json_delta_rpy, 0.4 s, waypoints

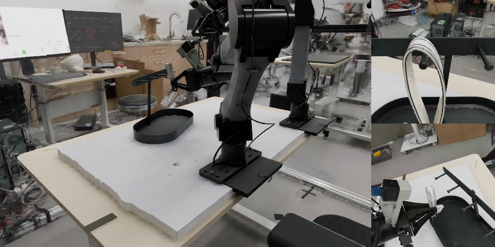R 306 12 328, 1 93 -36, 95 -12 -28, 33. L 271 164 172, 91 32 -26, 34 -94 2, 11. Camera -306 743 327, 64 -69 -34, -74 -68 0

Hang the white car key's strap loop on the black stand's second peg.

{"right": {"position": {"x": -0.2, "y": -4.0, "z": 7.8}, "rotation": {"roll": -0.5, "pitch": -0.8, "yaw": -1.3}, "grip": 0.37}, "left": {"position": {"x": 8.7, "y": 7.3, "z": -19.4}, "rotation": {"roll": 1.5, "pitch": 1.2, "yaw": 0.3}, "grip": 0.00}}
